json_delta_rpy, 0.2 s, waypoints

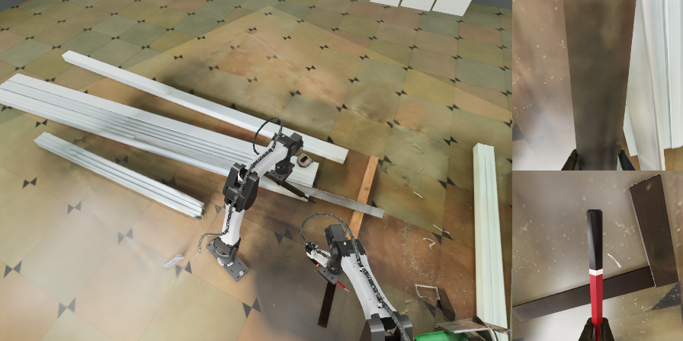R 215 -30 88, -1 -1 -100, 100 4 -1, 6. L 361 348 140, 2 0 -100, 99 16 2, 29. Camera -164 -40 1095, 41 42 -81, 72 -70 0

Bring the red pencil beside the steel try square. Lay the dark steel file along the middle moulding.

{"right": {"position": {"x": -13.9, "y": 37.4, "z": -15.2}, "rotation": {"roll": 0.0, "pitch": 0.0, "yaw": 5.8}, "grip": 0.00}, "left": {"position": {"x": 28.7, "y": 36.7, "z": -9.9}, "rotation": {"roll": 0.5, "pitch": 0.5, "yaw": 6.1}, "grip": 0.00}}
